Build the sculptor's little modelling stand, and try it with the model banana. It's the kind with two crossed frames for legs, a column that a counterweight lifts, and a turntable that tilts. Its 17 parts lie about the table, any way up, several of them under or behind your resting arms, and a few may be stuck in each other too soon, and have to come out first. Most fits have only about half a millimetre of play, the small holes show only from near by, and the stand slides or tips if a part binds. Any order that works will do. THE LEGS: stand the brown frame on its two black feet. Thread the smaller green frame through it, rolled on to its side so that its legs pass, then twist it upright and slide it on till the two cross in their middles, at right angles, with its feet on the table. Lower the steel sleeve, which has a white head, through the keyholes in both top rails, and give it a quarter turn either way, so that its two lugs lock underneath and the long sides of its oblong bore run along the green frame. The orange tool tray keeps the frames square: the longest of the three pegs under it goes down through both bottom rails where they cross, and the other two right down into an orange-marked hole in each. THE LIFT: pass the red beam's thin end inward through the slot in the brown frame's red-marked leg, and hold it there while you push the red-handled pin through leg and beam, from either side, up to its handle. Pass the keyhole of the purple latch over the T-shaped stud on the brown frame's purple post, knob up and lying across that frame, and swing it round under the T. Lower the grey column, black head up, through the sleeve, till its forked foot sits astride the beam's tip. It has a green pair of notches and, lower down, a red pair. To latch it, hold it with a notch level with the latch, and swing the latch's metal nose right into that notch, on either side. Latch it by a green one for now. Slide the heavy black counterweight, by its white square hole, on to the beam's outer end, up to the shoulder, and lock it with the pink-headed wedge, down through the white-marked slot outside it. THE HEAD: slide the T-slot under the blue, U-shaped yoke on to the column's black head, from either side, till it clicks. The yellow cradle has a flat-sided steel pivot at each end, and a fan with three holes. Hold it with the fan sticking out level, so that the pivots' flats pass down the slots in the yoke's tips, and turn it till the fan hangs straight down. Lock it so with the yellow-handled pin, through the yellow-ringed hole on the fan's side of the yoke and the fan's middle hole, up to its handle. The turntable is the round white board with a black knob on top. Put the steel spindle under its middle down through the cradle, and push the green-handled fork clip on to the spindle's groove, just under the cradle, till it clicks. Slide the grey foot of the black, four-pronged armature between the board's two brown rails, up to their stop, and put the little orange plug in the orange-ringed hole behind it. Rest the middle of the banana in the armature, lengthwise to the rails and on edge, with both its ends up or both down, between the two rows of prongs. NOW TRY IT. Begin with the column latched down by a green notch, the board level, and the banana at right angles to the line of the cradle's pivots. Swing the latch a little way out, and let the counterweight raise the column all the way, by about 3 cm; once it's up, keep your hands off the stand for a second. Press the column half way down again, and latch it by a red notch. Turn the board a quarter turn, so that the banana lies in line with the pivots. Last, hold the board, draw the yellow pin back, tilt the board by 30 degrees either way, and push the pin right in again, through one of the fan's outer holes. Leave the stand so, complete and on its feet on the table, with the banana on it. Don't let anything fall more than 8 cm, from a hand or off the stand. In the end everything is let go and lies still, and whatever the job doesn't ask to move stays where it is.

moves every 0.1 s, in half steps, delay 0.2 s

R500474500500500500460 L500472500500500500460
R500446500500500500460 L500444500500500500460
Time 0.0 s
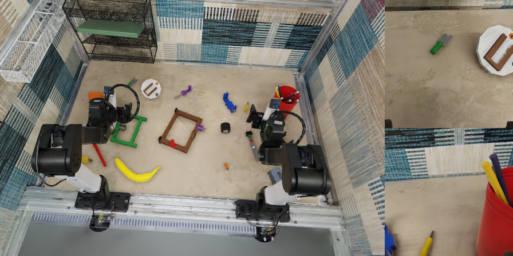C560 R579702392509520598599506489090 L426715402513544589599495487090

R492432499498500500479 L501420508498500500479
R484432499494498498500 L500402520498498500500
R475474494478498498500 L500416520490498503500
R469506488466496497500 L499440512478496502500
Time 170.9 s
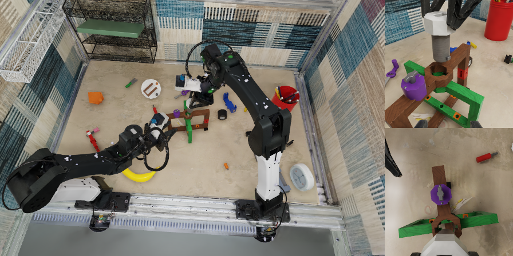C560 R502685382446584499499501600036 L486698364571523567568501427033

R491510487497480490490 L499498510496492500500
R491510487497480490490 L503492510498494498500
R495506484497484490490 L503492508
R499506482497488492490 L502496504
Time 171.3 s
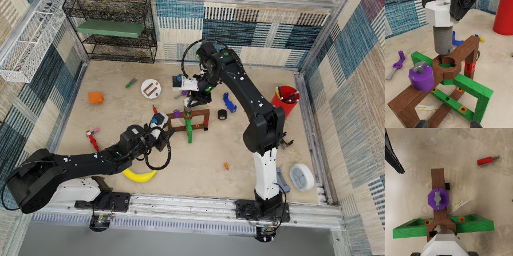C560 R500685383448585496492499600036 L485700365567527569572500430033

R502504478495492492490
R502504480494494494490 L502504500
R503502482494494496490
R501502484496494496490
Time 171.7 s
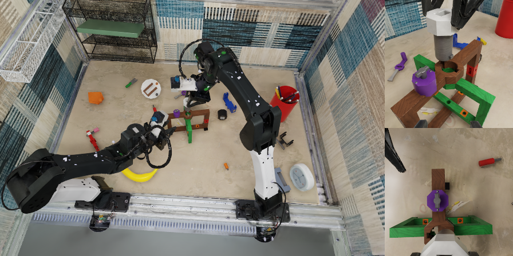C560 R499686383450586495488498599036 L485699366566526570573500431033

R501502486496496496490
R499504490
R500504494
hold
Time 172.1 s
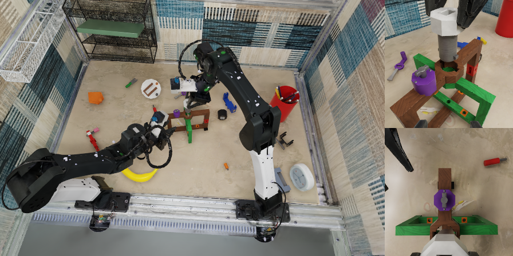C560 R500686381451587493485500599036 L485699366566527570573499431033

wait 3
R500504504
R502510506
R500514504
R500518504
R502514504
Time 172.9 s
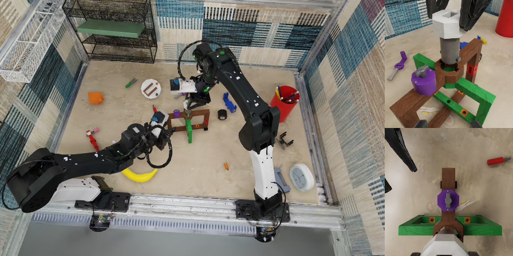C560 R500686381452587492485501599036 L485699366566527570573500431033

R502506504
R502500504
hold
hold
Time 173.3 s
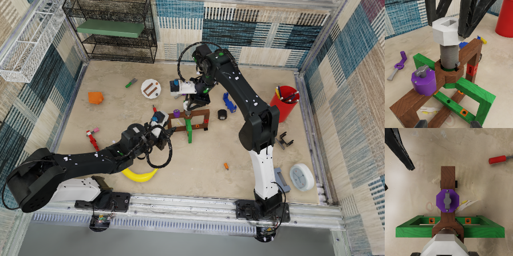C560 R500688381452587491485502599036 L485699366566527570573500431033

hold
hold
R502494502
R502492502
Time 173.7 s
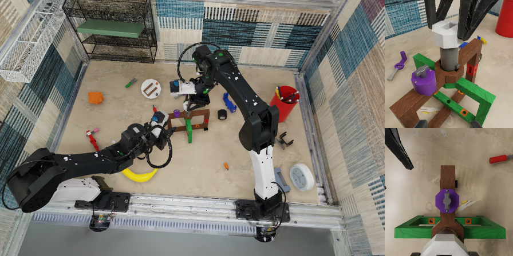C560 R499689381453588491485502599036 L485699366566527570573500431033

R502490500
R502490498
R500490498
R500492498
R500494498
R500496500
R500498500
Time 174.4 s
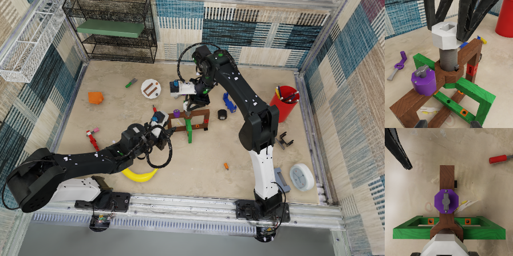C560 R499689381452588491485502599036 L485699366566527570573500431033

R500498502
R500496502
R500496500
R502494500
R502494502
R502500502
R502506502
R502510502
R500514502
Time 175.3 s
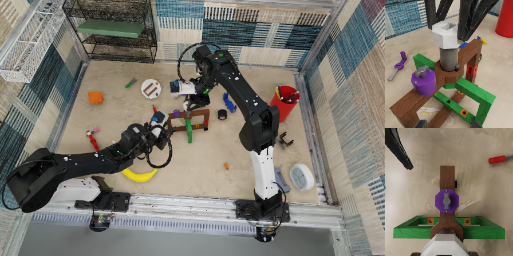C560 R499689381452587491485501599036 L485699366566527570573499431033

R500516502
R500516500
R500510500
hold
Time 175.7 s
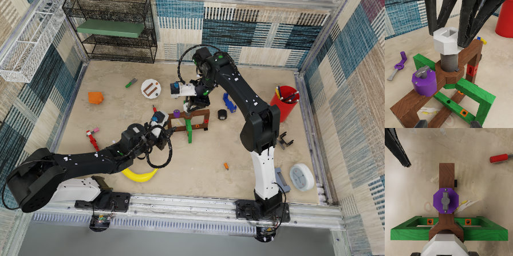C560 R500692381452587491485501599036 L485699366566527570573499431033

hold
hold
hold
hold
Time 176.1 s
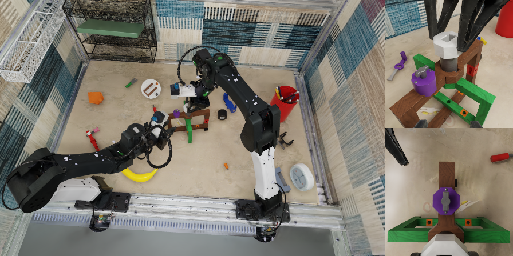C560 R500693381452587492485501599036 L485699366566527570573499431033

R500498502
R498498502502502500490
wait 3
R498502502
R498502504
R498502504
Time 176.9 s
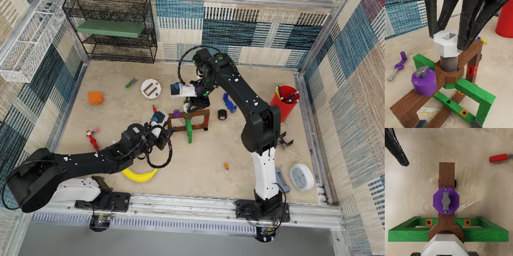C560 R500692381452587492485500599036 L485699366566527570573499431033

hold
hold
hold
hold
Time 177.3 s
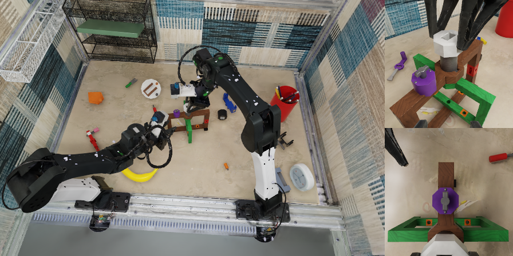C560 R500692381452587492485500599036 L485699366566527570573499431033

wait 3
R498502502500498498490
R498504504
R498504504
R500512500
R500516498
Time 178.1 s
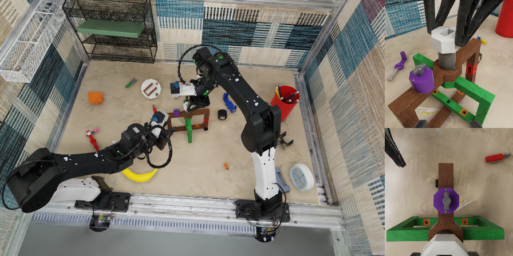C560 R500691382452587494486499599036 L485699366566527570573499431033

R500516498
R500518498
R500516498
R500514498
R500514498
R500514498
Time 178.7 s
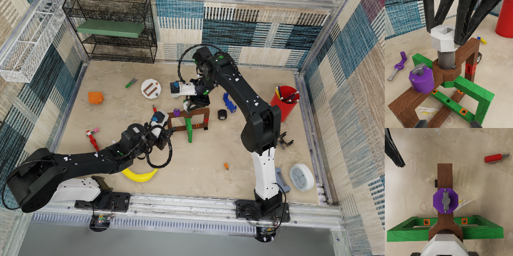C560 R500691382452588494486498599036 L485699366566527570573499431033

R500506498
hold
R500496498
R500496498
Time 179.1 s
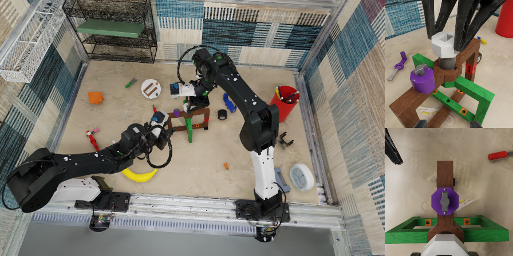C560 R500693382453588492485501599036 L485699366566527570573499431034

hold
R500496498
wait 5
R500498500
R500500502500498502490
hold
R498500504
R496502502
R496502502
R496504502
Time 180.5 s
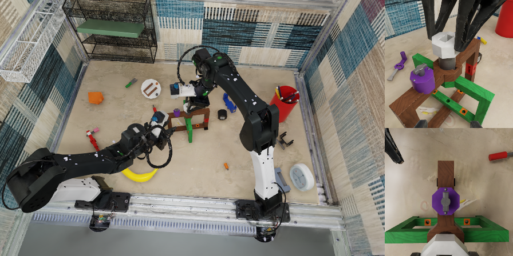C560 R500693382453588492484500599036 L485699366566527570573499431034

R496506502
R496506502
R498506506
R498502506
R500502506
R500502504
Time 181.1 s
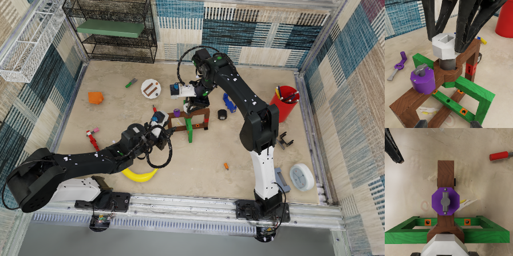C560 R500694382453588492484500599036 L485699366566527570573499431034

hold
R498502500
hold
R496502500
R494500500
R494498500
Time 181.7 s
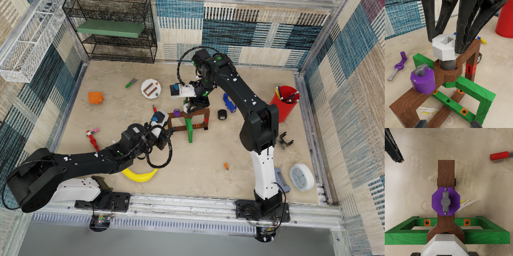C560 R500694382453588492484501599036 L485699366566527570573499431034

R496500502
R498502504
R500502504
R500508504
R498512504
R498508502
R496498504
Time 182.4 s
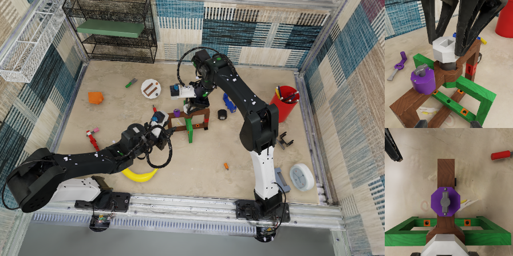C560 R500695382454588491484501599036 L485699366566527570573499431034

R496492504
R496490504
R496490504
R496490504
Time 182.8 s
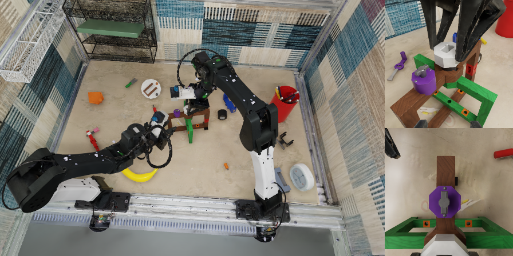C560 R500697382454588491484502599036 L485699366566527570573499431034

R496492504
R496492504
R496492502
R496492502
R496492502
R498492502
R498492500
R498492500
R498492500
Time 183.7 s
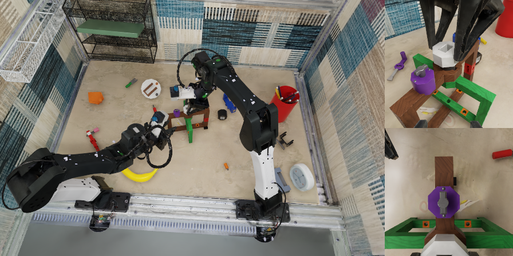C560 R499697382453588491484501599036 L485699366566527570573499431034

R500494500
R498494500
R500494500
R500494500
R500496500
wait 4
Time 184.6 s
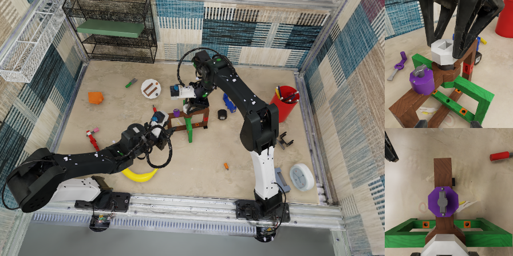C560 R499696382452588492484500599036 L485699366566527570573499431034

R500508498
R500514498
R500518500
R500526498
R502532498
R502536498498500496490
R502530498
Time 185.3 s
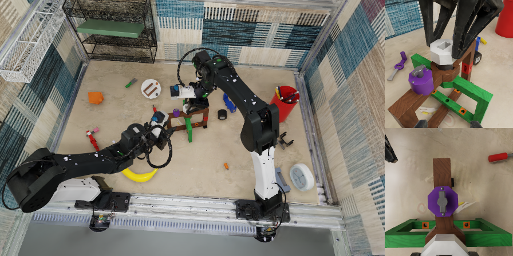C560 R499696383452587493484499599036 L485699366566527570573499431034

R502524498
R504522498
R504522498
R504522498
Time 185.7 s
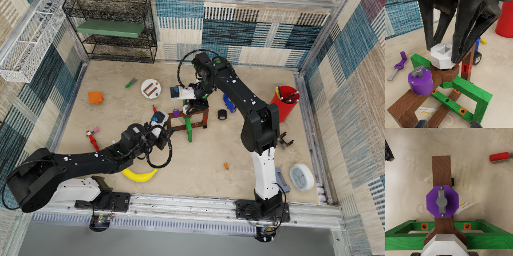C560 R499698383451587493484499599036 L485699366566527570573499431034

R504520498
R504518498
R504518500496500494490
R504518500496500494490
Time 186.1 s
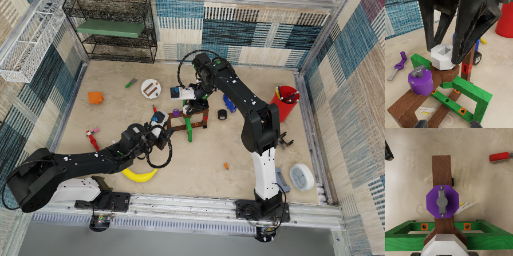C560 R499698383451587493484499599036 L485699366566527570573499431034

R506518500496500494490
R504518500496500494490
R504518500496500494490
R504516500496500494490
R504516500
R504516500
R504514500
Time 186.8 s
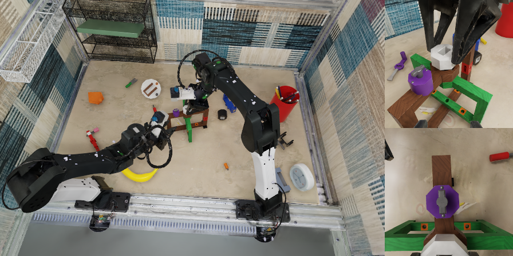C560 R499698383452587493484499599036 L485699366566527570573499431034

R504502498
R504502498
R504502500
R504502500
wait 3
R502502500502504500490
R500504500502510500490
R502504498500516500490
R500502500500520500490
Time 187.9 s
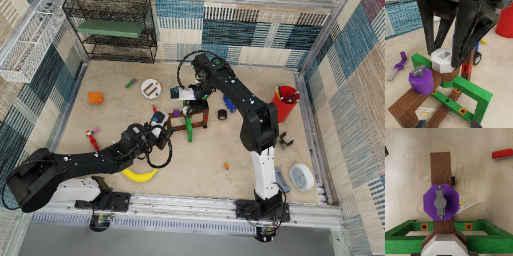C560 R499700383452587492484500599036 L485699366566527570573499431034

R498502500500524500490
R498502500500528500490
R498502500500530498490
R498502500500532498490
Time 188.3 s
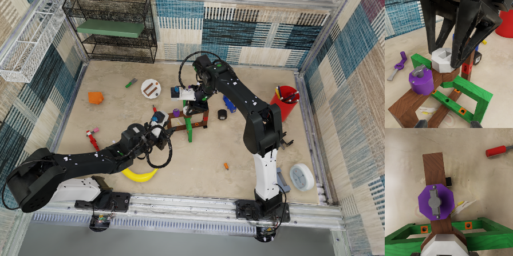C560 R499700383451587496491500600036 L485699366566527570573499431034

R498502500498532498490
R500504500498534498490
R500504500498536498490
R500504500498540498490
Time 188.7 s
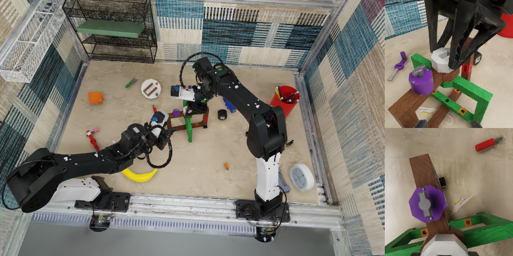C560 R499700383451587504507500600036 L485699366566527570573499431034

R500504500498544498490
R500504500498546498490
R500504500498548498490
R500504500498550500490
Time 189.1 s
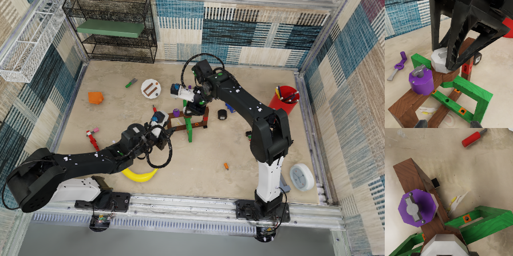C560 R499700383452587511523500597036 L485699366566527570573499431034

R500504500498550500490
R500504500498550500490
R500504500498548500490
R500504500498548500490
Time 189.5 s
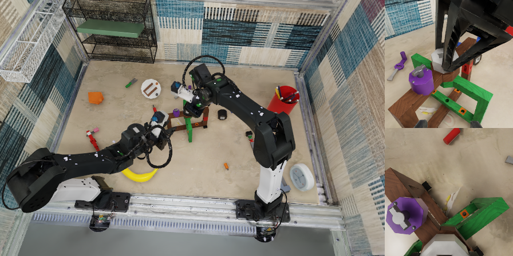C560 R499700384457587523546500589036 L485699366566527570573499431034

R500504500498546500490
R502504500498546500490
R502504500500544502490
R502504498500544502490
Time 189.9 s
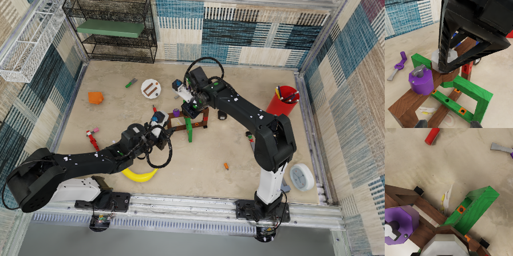C560 R498700384463588531565500576036 L485699366566527570573499431034

R502504498500544500490
R502504500500544500490
R502504500500544500490
R502504500498544502490
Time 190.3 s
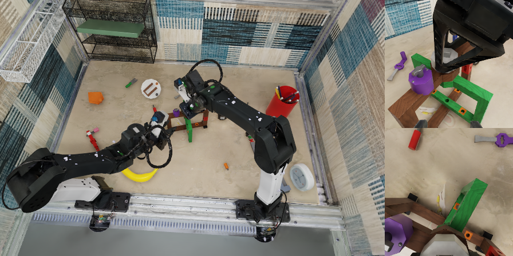C560 R498700384470588538579500561036 L485699366566527570573499431034

R502504500498546500490
R502504500498546500490
R502504500498548500490
R502504500498548500490
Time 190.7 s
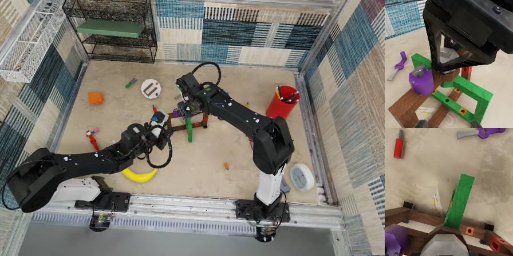C560 R499700385479587544590500544036 L485699366566527570573499431034

R502504500498536500490
R502504498500524500490
R502504498500512500490
R500504498500506498490
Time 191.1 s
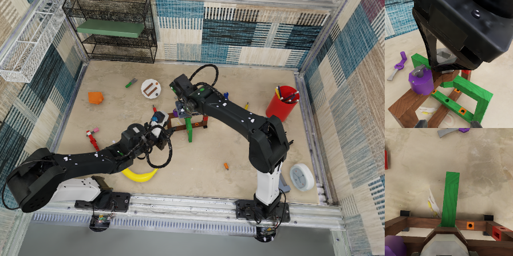C560 R499700385487588547596500527036 L485699366566527570573499431034

R500504498
R500504498
R500504498
R500504498
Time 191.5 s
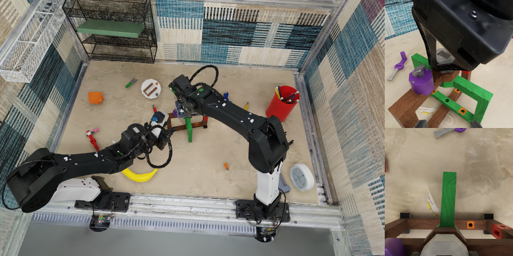C560 R499700385489587548598501522036 L485699366566527570573499431034

R500504498
R500504498
R500504498
R500504498
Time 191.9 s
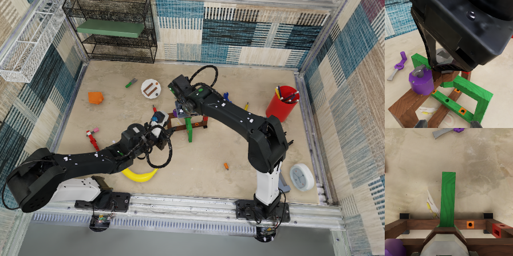C560 R499700385490587548598500521036 L485699366566527570573499431034

R500504498
R500502500498500500514
R500502500500500500510
R500500500500500500509
R496486502
R496488502
R496486502
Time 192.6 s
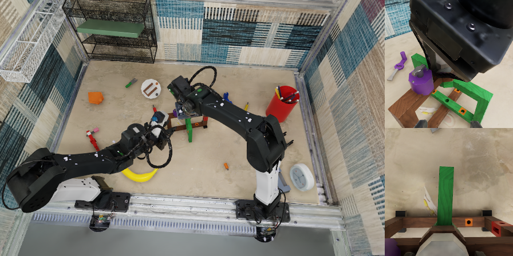C560 R499701384492588546598498521046 L485699366566527570573499431034

R498476498504500504500
R500468494504500506500
R502442480504500506500
R505416465502500506500
R503416468504500506500
R499420484509502509500
R498436498511502511500
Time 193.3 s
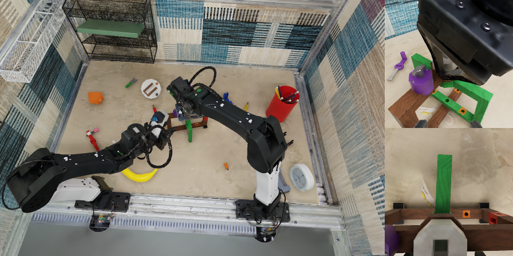C560 R500700381494590544598496522046 L485699366566527570573499431034

R498448504509502511500
R494448506511502513500
R493448509511502513500
R491450509511502513500
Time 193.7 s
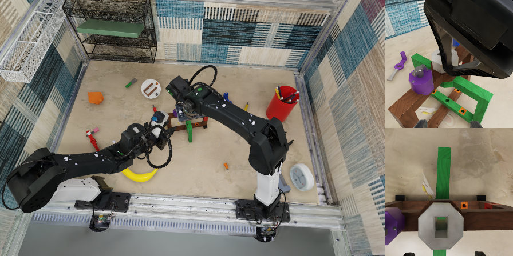C560 R501697379495590543598495522046 L485699366566527570573499431034

R493464507509500509500
R496484504504500506500
R496500502
R496506502
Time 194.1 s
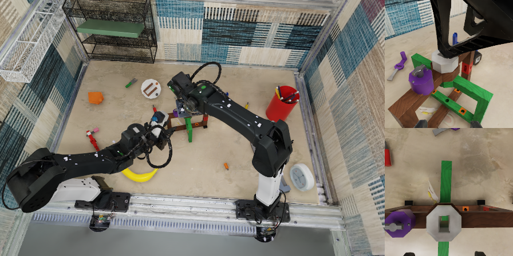C560 R500690380491588547598499521046 L485699366566527570573499431034

R496508502
R498508502
R498508500
R500508500
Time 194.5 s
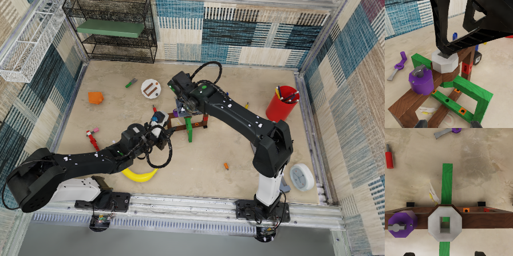C560 R500690380490587548598500521046 L485699366566527570573499431034

R500510498
R500508498
R500508498
R502510498
R502508498 L475508512500492502500
R500508498 L450514524502482504500
R500506500 L428522532502476506500
R500506500 L415526535503472508500
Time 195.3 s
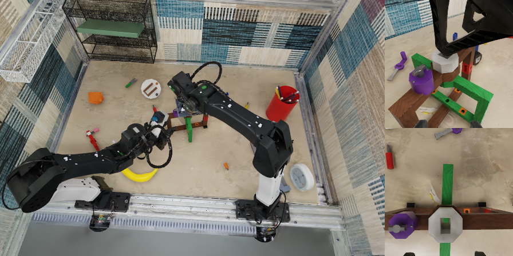C560 R500690380490587548598500521046 L485699366566527570573499431034

R500506500 L420518534504474506500
R500506500 L420516534506474506500
R500504500 L420518534506472506500
R500504500 L417520535507472507500
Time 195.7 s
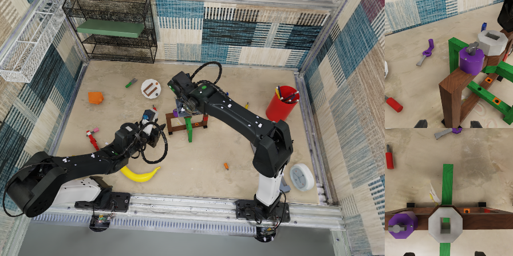C560 R500690380490587548598500521046 L472704372554530579582502443034

L440514525506480506500
L440516525504480506500
L434518527504478506500
L418524533505472508500
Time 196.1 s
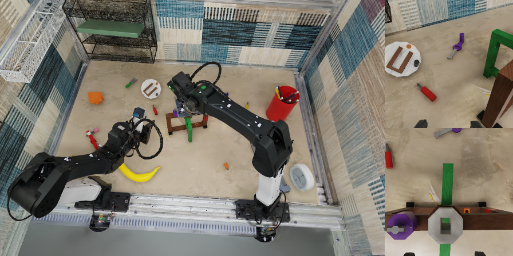C560 R500691380490587548598500521046 L461707377542530586589505455034

L440520523504480506500
L442516523506482506500
L436512527506480506500
L420516532507474507500
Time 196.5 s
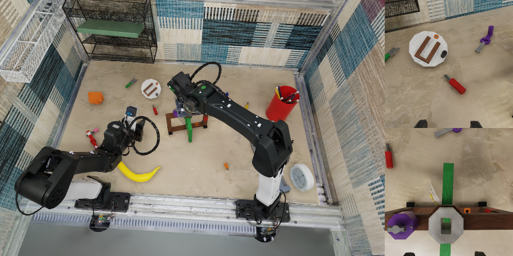C560 R500691380490587548598500521046 L450711381530531590594508466034

L443510521506482506500
L443510521506482506500
L436510525509480507500
L420518532507474507500
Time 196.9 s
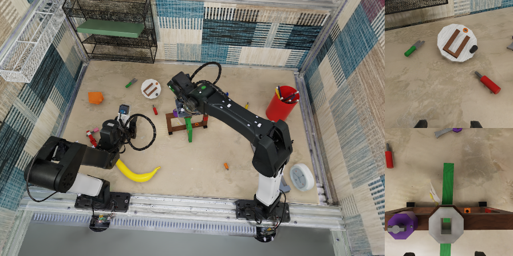C560 R500691380490587548598500521046 L440714386518531593597510478034

L417516535507472507500
L417504539511472507500
L419496543515472509500
L417498543515472509500
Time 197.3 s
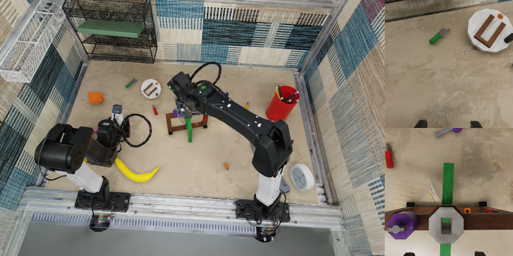C560 R500691380490587548598500521046 L428720389504533594599514491034

L417502541513472509500
L421500538511472509500
L438494529511478507500
L448496522509482507500
